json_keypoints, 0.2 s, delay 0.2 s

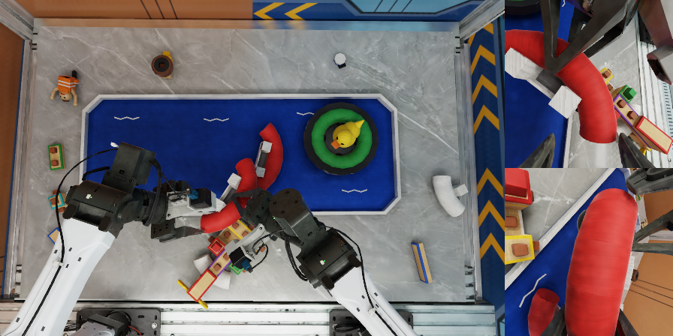R 296 8 141, 30 69 -66, 46 50 74, 40. L 268 97 158, -17 -67 -72, -95 -7 29, 63. Camera 301 -10 860, 10 -1 -100, 1 -100 1
{"right": {"points": [259.3, -75.3, 220.1, 282.0, -7.3, 119.4, 309.6, 22.3, 163.2]}, "left": {"points": [288.7, 177.5, 244.9, 229.0, 94.1, 170.0, 307.8, 100.2, 146.0]}}

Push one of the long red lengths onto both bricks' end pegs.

{"right": {"points": [258.8, -83.6, 220.3, 291.4, -5.0, 135.2, 300.4, 4.8, 150.0]}, "left": {"points": [313.3, 223.3, 251.1, 244.1, 143.7, 182.1, 316.5, 140.7, 156.0]}}
